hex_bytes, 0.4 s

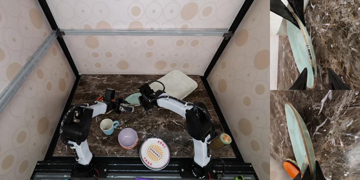R 54 789 520, -24 87 42, 43 49 -76, 7. L -46 805 510, 71 62 34, -18 63 -76, 37. Camera 874, 0 77 63, 100 0 0

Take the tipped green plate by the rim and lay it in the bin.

7FD8058007FD805803FFF80C82787B7E28087EDFFF
